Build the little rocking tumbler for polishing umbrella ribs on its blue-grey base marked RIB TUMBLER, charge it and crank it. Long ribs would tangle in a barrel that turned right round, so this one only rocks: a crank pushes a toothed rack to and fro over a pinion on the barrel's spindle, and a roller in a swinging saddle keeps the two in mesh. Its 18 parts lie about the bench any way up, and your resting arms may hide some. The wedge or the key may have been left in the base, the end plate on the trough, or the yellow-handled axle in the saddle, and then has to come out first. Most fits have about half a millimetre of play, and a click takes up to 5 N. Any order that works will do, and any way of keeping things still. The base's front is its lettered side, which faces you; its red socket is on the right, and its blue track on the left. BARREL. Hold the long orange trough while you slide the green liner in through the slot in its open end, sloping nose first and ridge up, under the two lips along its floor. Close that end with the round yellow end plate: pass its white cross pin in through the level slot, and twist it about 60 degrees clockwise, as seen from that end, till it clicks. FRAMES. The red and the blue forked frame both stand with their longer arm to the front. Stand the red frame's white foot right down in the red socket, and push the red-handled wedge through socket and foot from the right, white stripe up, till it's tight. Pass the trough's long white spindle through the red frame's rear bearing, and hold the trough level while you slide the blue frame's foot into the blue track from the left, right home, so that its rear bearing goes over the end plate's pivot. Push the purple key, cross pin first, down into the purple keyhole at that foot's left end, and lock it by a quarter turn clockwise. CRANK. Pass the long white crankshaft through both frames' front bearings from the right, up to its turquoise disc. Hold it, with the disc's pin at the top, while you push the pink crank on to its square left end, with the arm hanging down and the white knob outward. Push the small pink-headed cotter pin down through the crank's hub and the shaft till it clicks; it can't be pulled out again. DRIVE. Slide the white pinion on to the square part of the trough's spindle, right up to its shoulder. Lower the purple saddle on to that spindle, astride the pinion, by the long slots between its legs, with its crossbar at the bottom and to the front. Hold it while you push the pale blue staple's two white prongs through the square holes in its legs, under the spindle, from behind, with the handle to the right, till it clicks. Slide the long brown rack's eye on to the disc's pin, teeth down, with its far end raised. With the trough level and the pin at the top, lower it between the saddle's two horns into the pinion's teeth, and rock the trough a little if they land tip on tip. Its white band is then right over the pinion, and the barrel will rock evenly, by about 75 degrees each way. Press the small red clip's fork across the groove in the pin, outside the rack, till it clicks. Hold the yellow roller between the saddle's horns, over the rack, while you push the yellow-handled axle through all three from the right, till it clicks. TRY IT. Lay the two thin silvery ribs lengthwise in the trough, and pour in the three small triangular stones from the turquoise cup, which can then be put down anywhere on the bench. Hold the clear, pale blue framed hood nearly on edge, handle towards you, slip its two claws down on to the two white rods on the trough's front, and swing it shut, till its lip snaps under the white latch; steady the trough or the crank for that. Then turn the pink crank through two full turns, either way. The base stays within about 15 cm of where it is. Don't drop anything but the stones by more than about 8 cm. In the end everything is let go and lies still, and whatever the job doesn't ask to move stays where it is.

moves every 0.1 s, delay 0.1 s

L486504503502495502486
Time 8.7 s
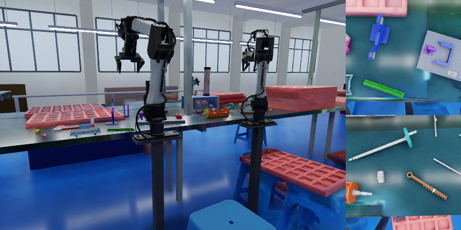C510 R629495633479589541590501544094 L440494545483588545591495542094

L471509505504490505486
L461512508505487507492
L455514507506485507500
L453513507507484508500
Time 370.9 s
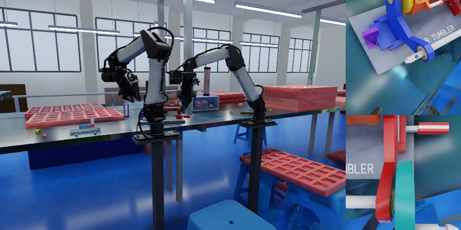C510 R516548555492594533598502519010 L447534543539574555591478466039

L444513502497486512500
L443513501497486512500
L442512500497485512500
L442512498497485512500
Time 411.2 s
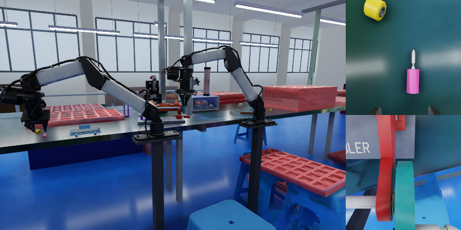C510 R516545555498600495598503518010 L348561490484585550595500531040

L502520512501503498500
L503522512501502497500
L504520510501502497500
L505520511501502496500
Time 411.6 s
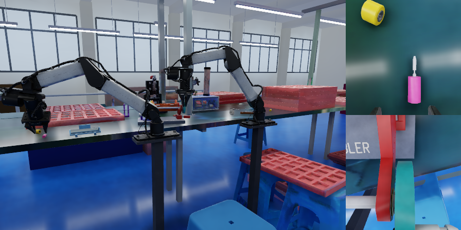C510 R516545555498600495598503518010 L347563492483585550595501530040

L506520510501502496500
L506519509501502496500
L506517509501502496500
L506516508501502496500
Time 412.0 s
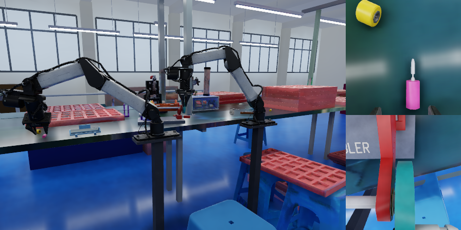C510 R516545555498600495598503518010 L348564492484585550596500529040

L506515508501502496500
L505515508501502496500
L505515508501502496500
L504512507501501497500
L502506504
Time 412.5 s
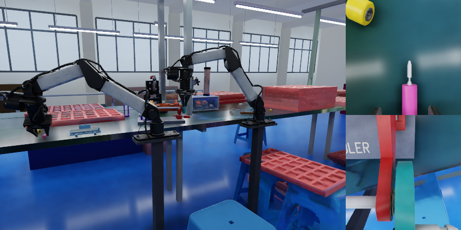C510 R516545555498600495598503518010 L349568494487585551596497528040

hold
hold
L501498499
L501498499
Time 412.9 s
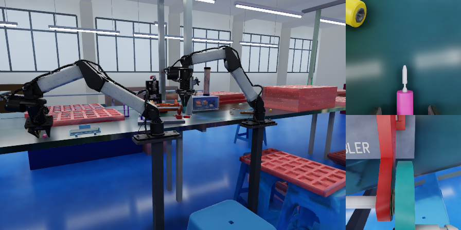C510 R516545555498600495598503518010 L349569495488585551596497528040

R501500500500500500514 L501498499500500500460
R500500500500500500514 L501498498500500500460
R501500500500500500512 L502498498500500499482
R503501502 L502498498500500499489
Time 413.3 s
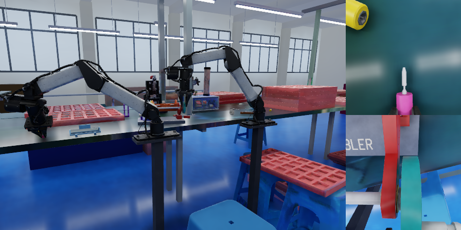C510 R515545554496600493598505518022 L348569495487584552596498528012

R504501503 L502498498499500499489
R504501503 L502498498499500500489
R504501503 L502498498
R504501503 L502498498
R504501503 L502498499
R504501503 L502498500
R504501503 L502498499
R504501502 L501498499
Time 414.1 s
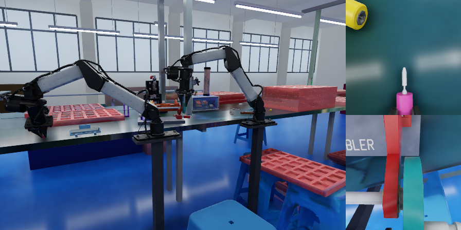C510 R515545554496600494598505518022 L349569495487584552596498528012

R504501501 L500498499
R504501500 L500498499
R503501500 L500498498
R502500500 L500498498
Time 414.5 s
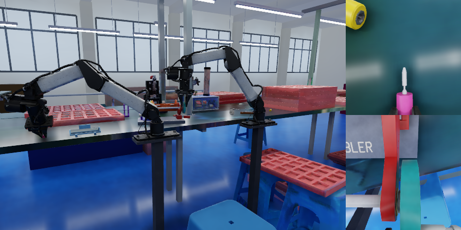C510 R515546555497600495598504518022 L349569495487584552596497528012

L500498499
hold
hold
L499499499
L499499499
hold
L499499499
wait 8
R504489500500499499500 L502491500501500498490
R507478501500499498500 L505483501501499497490
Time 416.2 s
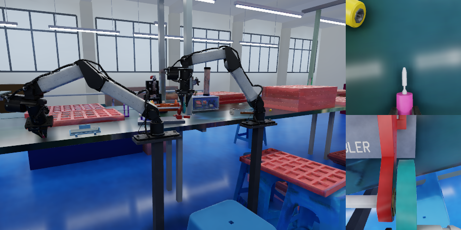C510 R516546555498600495598503518022 L349568495488585551596497528012

R501470501502496501500 L504472503502498497490
R491466502503494505500 L501463506504496498490
R481470502506489509500 L504458515507490496490
R474476502509484511500 L509456524510485494490
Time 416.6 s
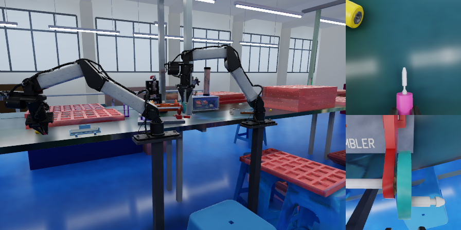C510 R515536555494600496598506520022 L351562494490586551595493531012

R471485500512480511500 L519461534513483490490
R470493497514478510500 L525468542516483486490
R474500499511483507500 L516480537514488490490
R470502500512483509500 L515484536514487489490
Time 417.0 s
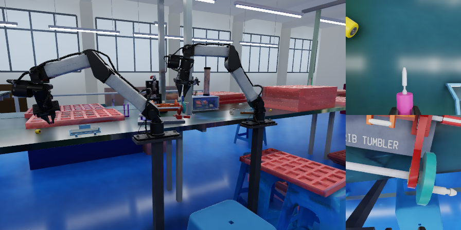C510 R512532554488599504592509537022 L358552501491583555587480545012

R465502500513482511500 L518484535514486488490
R467503500511484510500 L513484530513489491490
R467505497512483509500 L513478533513488492490
R468508497513482509500 L516476536514487491490
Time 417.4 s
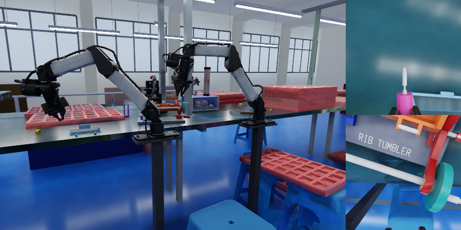C510 R507530554482598511586510550022 L365549507495581559577466553012

R471509499511485508500 L514482531512489492490
R470509497513484508500 L515480533513489491490
R467503497514482510500 L517480534513488489490
R470502497512485510500 L514485528512490491490
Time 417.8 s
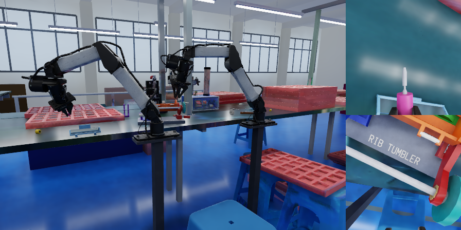C510 R504533553477596518577507563022 L373546514498578563565453560012

R468501496513484510500 L517482530512490489490
R466498495515483511500 L521481532513488488490
R469495497512486511500 L516485527512491490490
R468496495514485511500 L520483530512490489490
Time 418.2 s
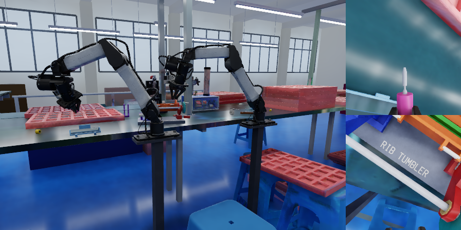C510 R500535551471593524567501574022 L381542520502575566551442564012

R466495495515484512500 L521481531512489487490
R469494496513487512500 L518485526511491489490
R468492493514486513500 L520483528511490488490
R466488493516485514500 L523483529511489485490
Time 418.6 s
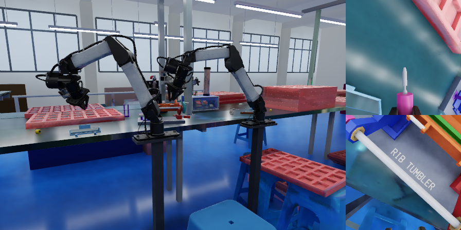C510 R496537550466589530557494582022 L388539525504572570537434565012

R464486491518484514500 L532483532511488481490
R463483489518484515500 L533481534512488480490
R465482490517485515500 L534480533511487479490
R469485491516487513500 L534481531511487478490
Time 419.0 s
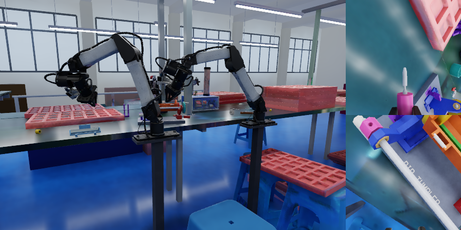C510 R491537547456582536544484589022 L400536531510568573514426566012

R472484493514490512500 L534482530510487478490
R473482494512491513500 L535483529510488477490
R475485494510493512500 L535484528509488476490
R478488494509494511500 L534484526508489476490
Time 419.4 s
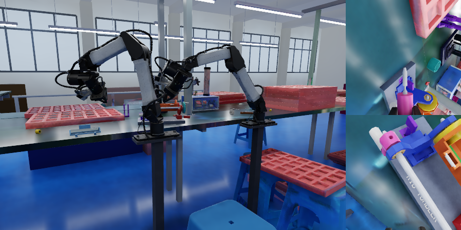C510 R487537546451577541535475590022 L413532537516563576489424565012

R481486495505496510500 L535484525507489476490
R483488495503498509500 L535484524507490475490
R485489497501499509500 L536485523506490474490
R485489497501499509500 L536485522506490474490
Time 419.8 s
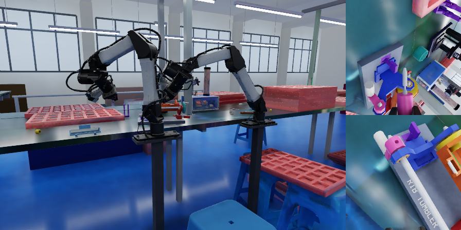C510 R486537545449575542533472590022 L426529542522559578465430562012

R485489497501499509500 L536487520505491473490
R485489497501499509500 L536486518504491474490
R485489497501499508500 L535487517503492473490
R487490497500499508500 L536488516503492473490
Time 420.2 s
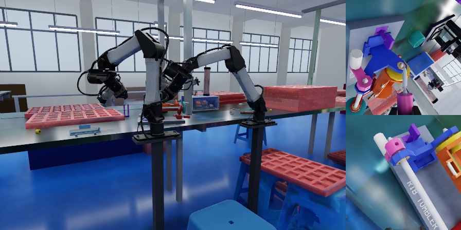C510 R485536545447574542533472590022 L439527545529554579444443560012

R489491497500499507500 L536488515502493472490
R491493497500500505500 L536489514502493472490
R494495498500500503500 L534488513501494472490
R497497499 L534489513500494472490
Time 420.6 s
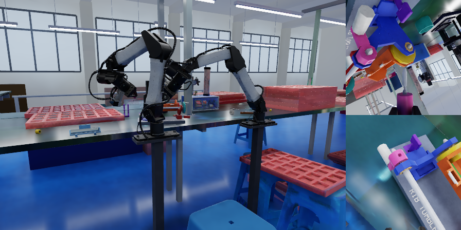C510 R483535545444571542534473590022 L451526547536550579428461558012

R497497500 L522489512502496480490
R498498500 L520492512502497482490
L518494511503498483490
L517495510503499486490
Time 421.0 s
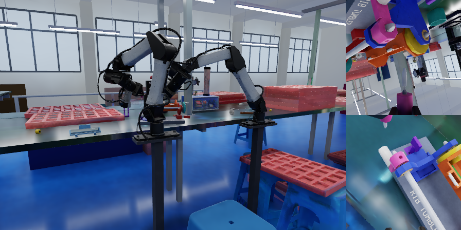C510 R483535545443571542534473590022 L459526549541547578420477556012

L512498510504500489490
L508501510506500492490
L506504510506501494490
R500502500 L505502509506501495490
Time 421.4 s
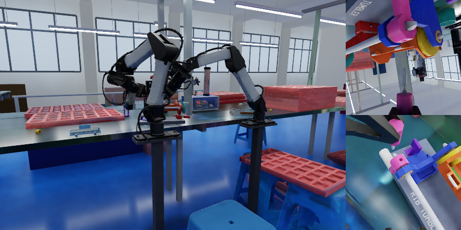C510 R482533544442570542534474590022 L463528549544545578417486555012

R501503501 L503498510507502497490
R501504501 L503499509507502497490
R501504501 L504501507507502497490
R501504500 L504503506506502497490
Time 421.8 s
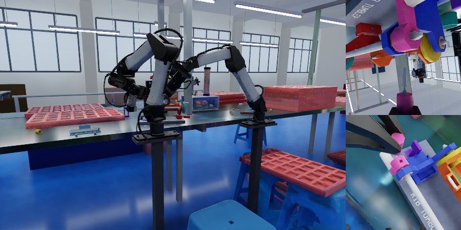C510 R482533544442570542535474590022 L463530550544545578417486554012

R502504500 L503502507506503497490
R501504500 L503498507506503498490
R501504501 L502497507506503498490
R501504500 L502497507506503497490
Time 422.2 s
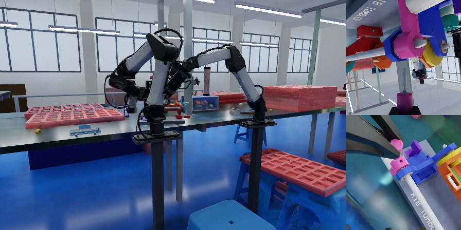C510 R482533544442570542535474590022 L463531550544545578417486555012

R501504500 L502497507506502497490
R501504500 L502497507506502497490
R501504500 L502498506505502497490
R501504500 L501498504503501497490
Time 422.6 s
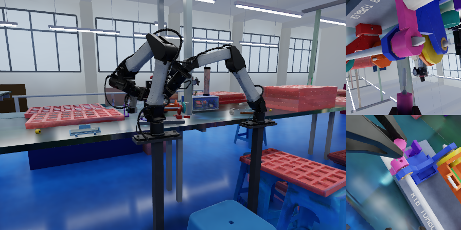C510 R482533544442570542534474590022 L464531551545542579418485555012

R501503500 L501499502
hold
hold
hold
